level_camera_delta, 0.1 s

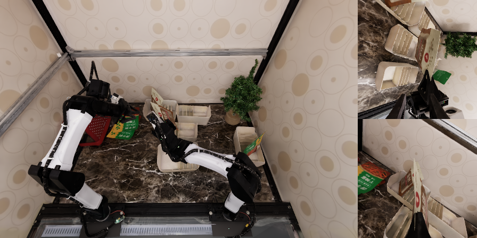R -89 613 495, -26 19 95, 83 -46 32, 0. L -205 554 478, 64 68 36, 61 -74 30, 31. Camera 889, 0 78 63, 100 0 0

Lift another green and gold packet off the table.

R531481523498512507500 L480531503500484498501
